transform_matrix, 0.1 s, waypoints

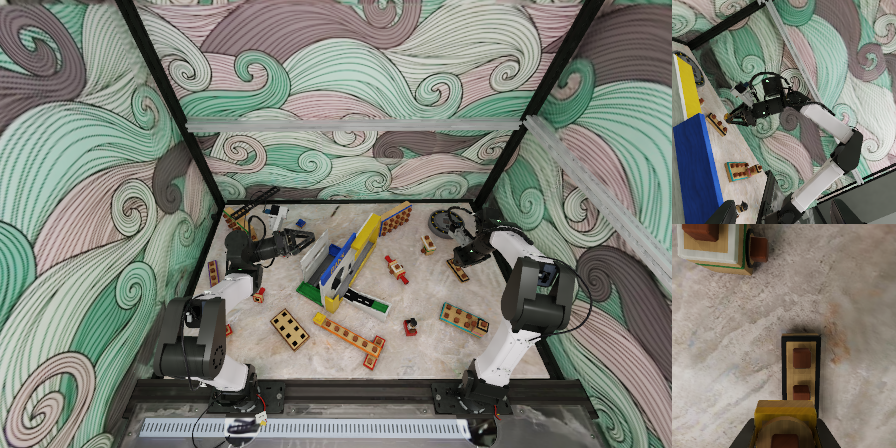R 394 -370 73, 23 8 -97, 34 -94 1, 30. L 336 132 285, 25 -96 8, -47 -5 88, 53. Camera -116 52 876, 65 1 -76, 0 -100 -1
right matrix: 0.913 0.337 0.229 0.394 0.329 -0.941 0.076 -0.370 0.241 0.006 -0.971 0.073; gripper: 0.030
left matrix: 0.847 -0.468 0.251 0.336 0.260 -0.046 -0.965 0.132 0.463 0.882 0.083 0.285; gripper: 0.053

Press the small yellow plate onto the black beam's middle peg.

right matrix: 0.906 0.348 0.241 0.398 0.335 -0.938 0.093 -0.373 0.258 -0.003 -0.966 0.069; gripper: 0.000
left matrix: 0.847 -0.469 0.250 0.336 0.259 -0.046 -0.965 0.132 0.464 0.882 0.082 0.286
